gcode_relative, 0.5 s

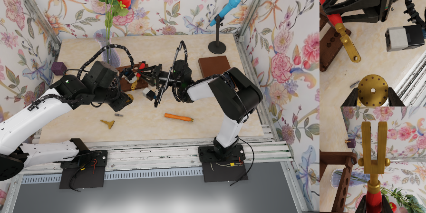R 312 36 204, 30 95 -1, 0 1 100, 18. L 185 91 215, 37 -44 -82, -76 -65 1, 43. Camera -191 -34 829, 47 -1 -88, -4 -100 -1

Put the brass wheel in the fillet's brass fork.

T1 G91 G1 X0.1 Y0.1 Z-0.4 A0.0 B0.0 C0.0 S0.0
T2 G91 G1 X0.0 Y0.0 Z0.0 A0.1 B-0.1 C-0.1 S0.0
